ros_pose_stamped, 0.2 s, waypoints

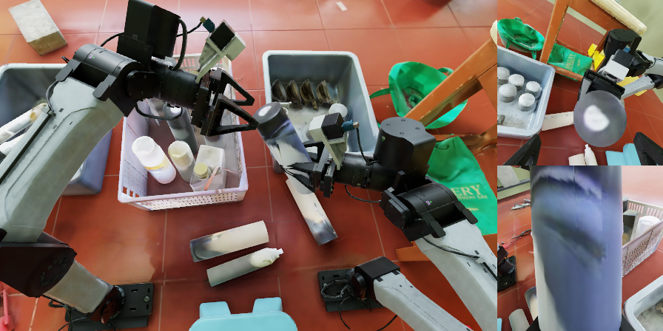R 245 -114 274, 39 86 -32, 87 -46 -18, 46. L 302 -32 356, -20 -94 -29, -87 3 49, 94. Camera 45 -1 717, 39 -6 -92, -6 -100 4
right_pose: {position: {x: 0.2453, y: -0.1142, z: 0.2744}, orientation: {x: -0.724, y: -0.373, z: -0.455, w: 0.361}}
right_gripper: {position: 0.0461}
left_pose: {position: {x: 0.3023, y: -0.0319, z: 0.3559}, orientation: {x: 0.655, y: -0.465, z: 0.237, w: 0.546}}
left_gripper: {position: 0.0936}

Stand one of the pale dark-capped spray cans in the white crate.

right_pose: {position: {x: 0.2457, y: -0.1143, z: 0.2795}, orientation: {x: -0.722, y: -0.370, z: -0.461, w: 0.359}}
right_gripper: {position: 0.0009}
left_pose: {position: {x: 0.3012, y: -0.0319, z: 0.3560}, orientation: {x: 0.655, y: -0.464, z: 0.233, w: 0.549}}
left_gripper: {position: 0.0946}
